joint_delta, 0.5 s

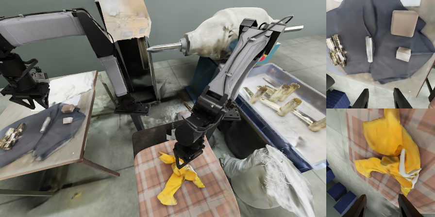R joints 142 86 48 -20 -6 99, -295 -48 81, -47 23 -85, 57 -66 -50, 50. L joints 122 88 91 -76 0 102, -176 524 232, -16 24 -96, 32 -90 -28, 38. Camera -415 -9 559, 62 11 -78, 11 -99 -5

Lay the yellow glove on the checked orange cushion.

R493431598311499497499 L500500500500500500501
